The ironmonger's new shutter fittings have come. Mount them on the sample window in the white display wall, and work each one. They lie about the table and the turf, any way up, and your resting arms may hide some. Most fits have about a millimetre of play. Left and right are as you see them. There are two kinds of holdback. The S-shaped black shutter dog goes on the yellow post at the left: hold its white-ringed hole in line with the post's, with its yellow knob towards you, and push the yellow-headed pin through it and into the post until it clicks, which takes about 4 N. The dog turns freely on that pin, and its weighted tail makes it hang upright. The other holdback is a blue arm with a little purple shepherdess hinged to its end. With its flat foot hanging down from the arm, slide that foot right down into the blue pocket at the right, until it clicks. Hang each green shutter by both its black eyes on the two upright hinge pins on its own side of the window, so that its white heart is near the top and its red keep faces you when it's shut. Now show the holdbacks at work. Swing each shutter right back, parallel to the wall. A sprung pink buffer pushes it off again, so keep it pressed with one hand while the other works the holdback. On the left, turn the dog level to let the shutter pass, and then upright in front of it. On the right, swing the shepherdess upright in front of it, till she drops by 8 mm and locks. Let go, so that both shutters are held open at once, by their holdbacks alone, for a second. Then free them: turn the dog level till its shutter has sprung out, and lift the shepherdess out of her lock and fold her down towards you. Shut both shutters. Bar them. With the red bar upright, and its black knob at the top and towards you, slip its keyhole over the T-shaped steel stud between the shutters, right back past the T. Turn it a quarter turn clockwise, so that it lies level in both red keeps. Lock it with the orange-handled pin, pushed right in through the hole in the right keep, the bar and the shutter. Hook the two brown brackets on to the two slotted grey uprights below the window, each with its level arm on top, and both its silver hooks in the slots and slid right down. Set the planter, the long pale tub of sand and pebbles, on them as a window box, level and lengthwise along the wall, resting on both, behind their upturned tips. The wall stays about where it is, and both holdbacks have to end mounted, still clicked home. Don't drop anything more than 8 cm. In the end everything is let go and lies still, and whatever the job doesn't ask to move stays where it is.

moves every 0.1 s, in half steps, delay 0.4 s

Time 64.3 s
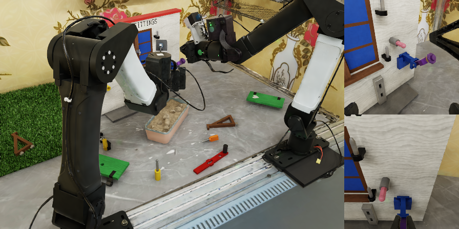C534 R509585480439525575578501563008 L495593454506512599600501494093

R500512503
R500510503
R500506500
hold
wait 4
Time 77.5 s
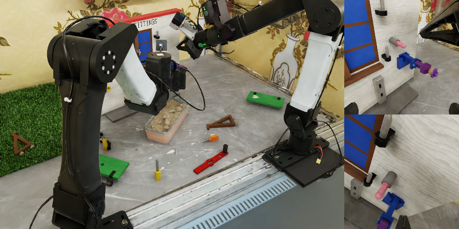C534 R505586485432546557539457581000 L495593454506512599600501494093

R493550501501464449500
R493552498500462450500
R494554497500462450500
R496556496498464449500
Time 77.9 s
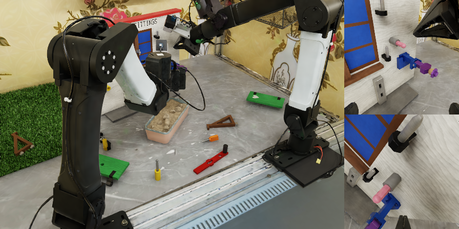C534 R502587488435557550516446583000 L495593454506512599600501494093

R494556497500464450500
R496558498501464449500
R501564499498474458500
R503566494495482466500
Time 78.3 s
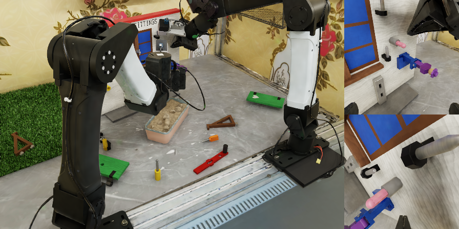C534 R500588491440567544491440580000 L495593454506512599600501494093

R504566490492488474500
R502560493492492480500
R497554497493492484500
R493552498493494487500
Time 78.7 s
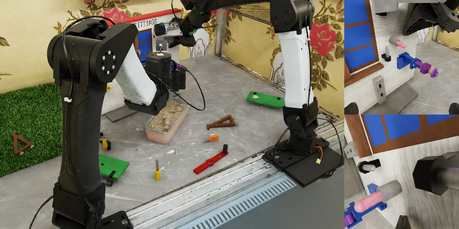C534 R498590493447575539470440574000 L495593454506512599600501494093

R493548498495494489500
R496544496493496490500
R497538494492498491500
R497534494493498493500
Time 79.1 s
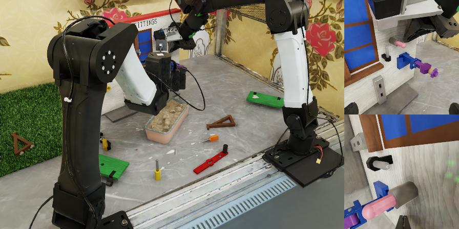C534 R498594494451579537463442573000 L495593454506512599600501494093

R499534493493498493500
R499538493493498493500
R499538493492498491500
R499538493492498491500
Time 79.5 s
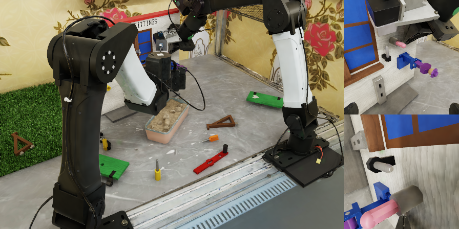C534 R498595494451579537461442572000 L495593454506512599600501494093

R499538493493500493500
R500538492492500494500
R499538490490500493500
R499538490490500493500
R499538490492500494500
R499538490492500494500
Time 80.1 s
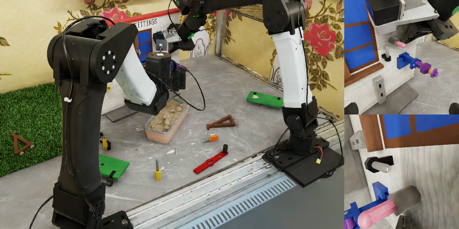C534 R498595494452579537461442572000 L495593454506512599600501494093

R499548487489498491500
R500556486488498490500
R499562484486498488500
R499562484486500488500
R500544489489500491500
R502524493493500496500
R503520494494500497500
R503522494493500496500
R503522494493500496500
R503522494493500496500
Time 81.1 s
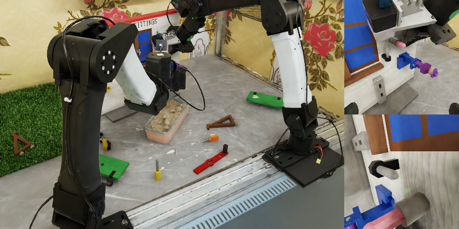C534 R497597494452580536459444572000 L495593454506512599600501494093

R502522493493500496500
R502522493493500496500
R503520494494500497500
R502520496494500497500
R502520496494500497500
R502520496494500497500
R502520496494500497500
R500520494494500497500
R500520494494500497500
R502520496494500497500
R502520496494500497500
R502520496494500497500
R502524493493500496500
R503530492492500494500
R503528492492500494500
R502522493494500497500
R500516494
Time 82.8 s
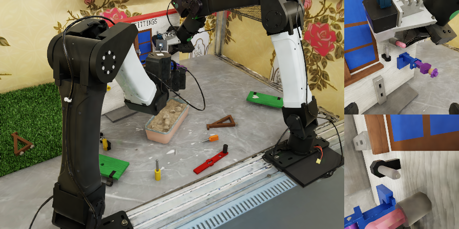C534 R497597494453581536459444572000 L495593454506512599600501494093

R500506497
R499500499500500500500
hold
hold
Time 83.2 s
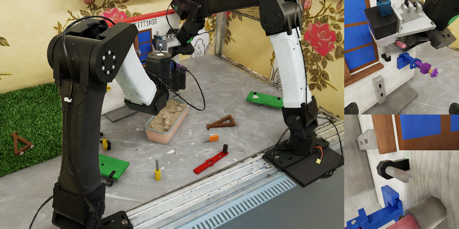C534 R498599493454582534458446573000 L495593454506512599600501494093

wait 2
R499504499
R497508497
R497512497
R499516496
R509544486493500493500
R520570475483500485500
R531588465478500480500
R538600458475500474500
R535590461477500475500
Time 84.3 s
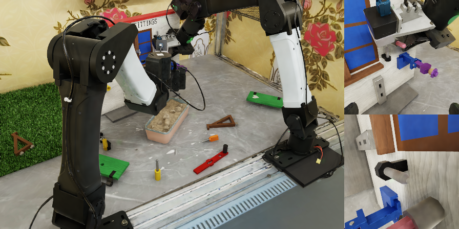C534 R498600493454582534458446573000 L495593454506512599600501494093

R533588463478500477500
R533588463478500477500
R533588463478500477500
R523564472485500484500
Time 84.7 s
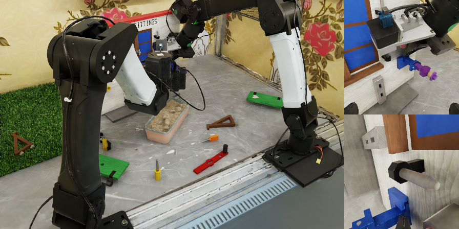C534 R498603493455583533457448574000 L495593454506512599600501494093

R512540483492500491500
R502518493497500497500
R493496501504500504500
R494492500
R494486500
R497490497
R497490497
R497490497
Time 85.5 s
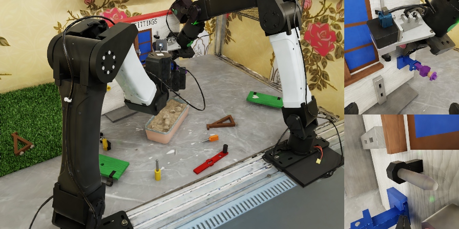C534 R498602493455583533458447574000 L495593454506512599600501494093

R497490497
R499490499
R499490499
R499490499
R499490499
R499490499
R499490499
R499490499
R499490499
R499490499
R500490500
R500490500
R501490501
R501492501
R501492501
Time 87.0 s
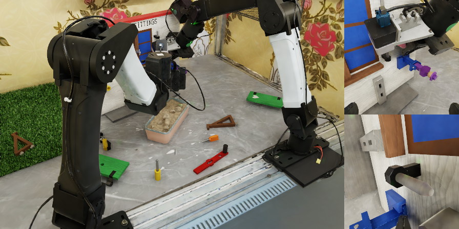C534 R497602493455583534458447574000 L495593454506512599600501494093

R501492501
R503484497 L498506472492500500460
R506476494 L497512442482500501460
R507468493 L496516415473502501460
R506470494 L497502433480500500480
R506468494 L493504435479498498489
R507472493 L489524428472496502500
R509470492 L487538408465496503500
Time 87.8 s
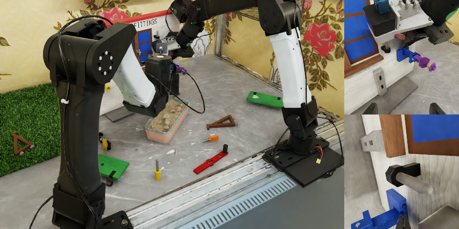C534 R498601492455583533458447574000 L495596447507520598600501492044

R507476493 L489526430473496504500
R506480494 L486526430473496504500
R504488496 L483534425470496504500
R503492497 L482540406466496505500
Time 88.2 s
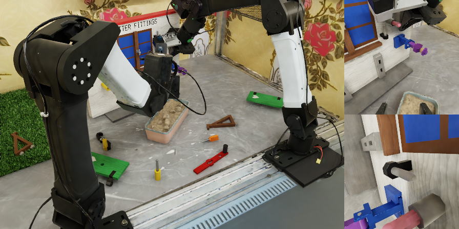C534 R498598492454582534458447574000 L496595439508527596600500491034

R501494499 L485530429473496504500
R501492499 L483530427472494505500
R501492499 L479538420467494506500
R501492499 L478540402464494506500
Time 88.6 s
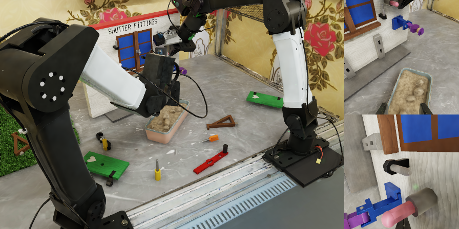C534 R499596491454582534458447574000 L495597428509538592600500490034

R500492500 L478532424473494506500
R500494500 L474536423472492508500
R501494501 L474542417467492509500
R501494501 L475540402464494509500
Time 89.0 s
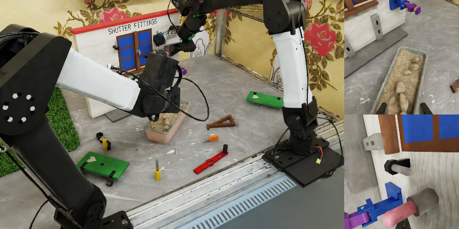C534 R499596491455583534458447574000 L496599415510550586599498489034

R501494501 L475530424474494508500
R501494501 L471530423473492509500
R501494501 L471532417470492509500
R501494501 L473532402467494509500
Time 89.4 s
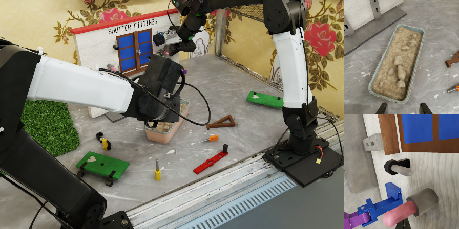C534 R499596491455583533458447574000 L496601406510559580599498489034

R501494501 L472522427476492509500
R501496501 L471520429476490509500
L471520431476490509500
L475512430477492508500
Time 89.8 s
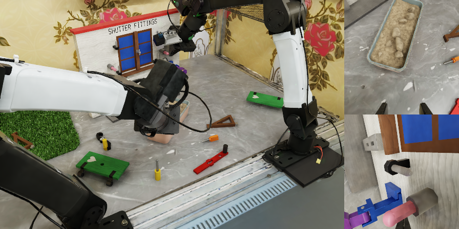C534 R499596491454582534458447574000 L495604394510569571599498488034

L476506437480492505500
L477502453484492504500
L480508461486494505500
L481512468487494504500
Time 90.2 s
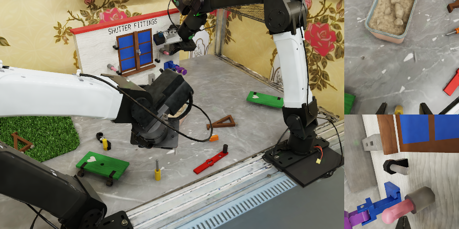C534 R499595491454582534458446573000 L494609381508579561599499488034

L487512471489496503500
L486512474489496503500
L485514476490496504500
L485516476490498504500
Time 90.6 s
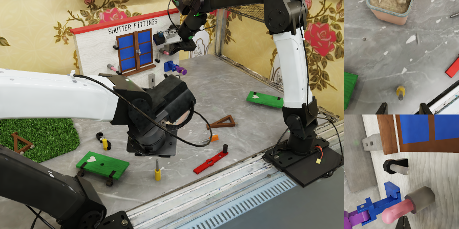C534 R499595491454582534458446573000 L492610376506583556599500490034

L484518474491498505500
L482518476491498505500
L481516480493498507500
L481512485493496507500
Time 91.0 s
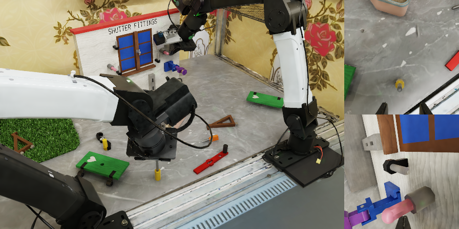C534 R499595491454582534458446573000 L492611374507584554600498491034

L480510488494498506500
L482508490496498507500
L482508490496498507500
L482508490496498507500
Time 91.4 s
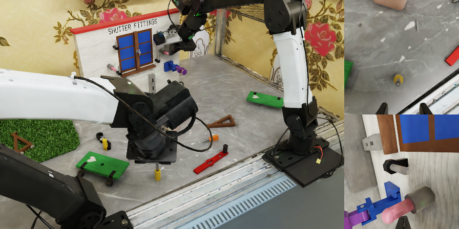C534 R499595491454582534458446573000 L492612372507585552600498490034

L482508490496498507500
L482508490496498507500
L482508490496498507500
L482508490496498507500
L482508490496498507500
L485508493497498506500
L489506494
L492504497
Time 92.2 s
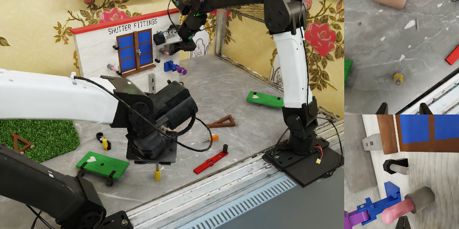C534 R499595491454582534458446573000 L492612372507586551600498491034

L496500498
hold
hold
hold
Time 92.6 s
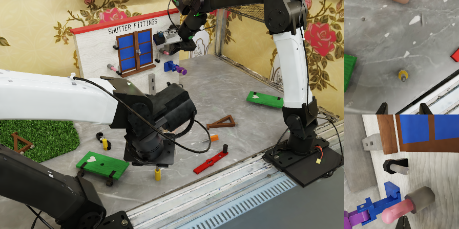C534 R499595491454582534458446573000 L491613371505587550600500491034

hold
L501518513
L502532523
L505532523
L509532527
L516524529503504494500
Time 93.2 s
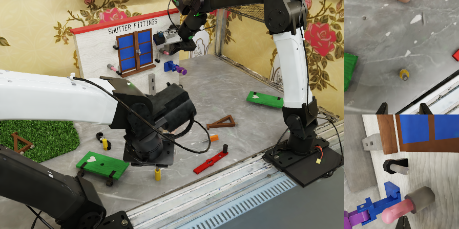C534 R499595491454582534458446573000 L490613370504587550600500492034

L515522524502504496500
L515520522502506496500
L514516520503506497500
L511516520503504497500
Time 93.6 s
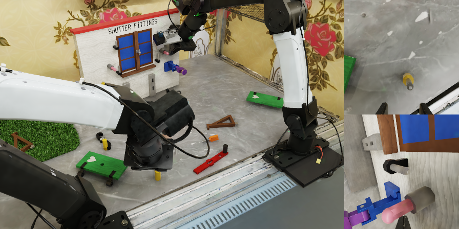C534 R499595491454582534458446573000 L489619372502587549600501493034

L509516519
L509516519
L509518519
L510514516
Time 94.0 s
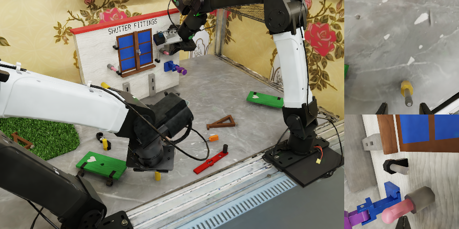C534 R499595491454582534458446573000 L490622375503587549600501492034

L510508513
L507502510
L505502509
L504502507
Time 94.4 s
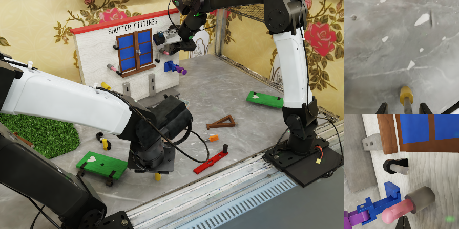C534 R499595491454582534458446573000 L491625376503587549600501492034

L503502506
L503502506
L503504506
L503504506
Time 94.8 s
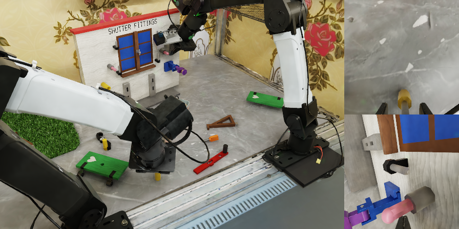C534 R499595491454582534458446573000 L491625377504587550600500492034

L503504506
L503502506
L503502506
L503502506
L501502504
L501502504
L501502504
L501502504
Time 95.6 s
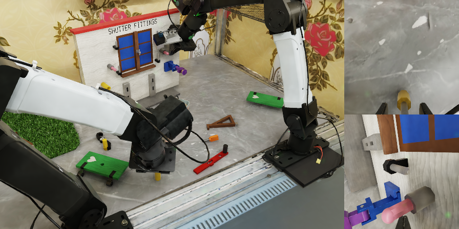C534 R499595491454582534458446573000 L491625377504587550600500492034

L501502504
L501502504
L503502503
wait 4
L500484489
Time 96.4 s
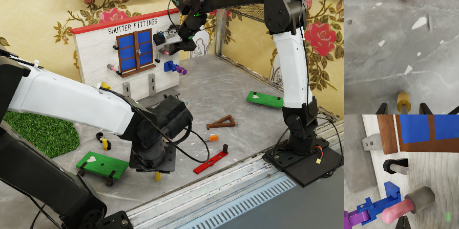C534 R499595491454582534458446573000 L491625378505587550600500491034

L499470479
L498454472
L498440472
L495434474
L488438473
L484456480501494504500
